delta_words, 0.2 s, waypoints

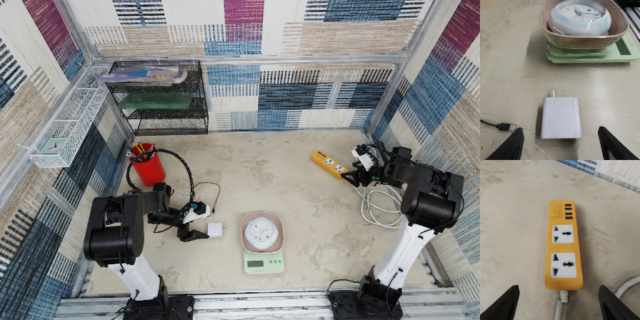R 431 809 613, -55 58 60, 75 2 66, 79. L -128 819 385, 82 58 2, 3 0 -100, 75. Camera 875, -1 77 64, 100 1 0

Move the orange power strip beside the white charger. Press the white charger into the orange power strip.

R down 2 away 1 tipaway 0 open 1 L right 1 down 2 tipaway 0 open 1
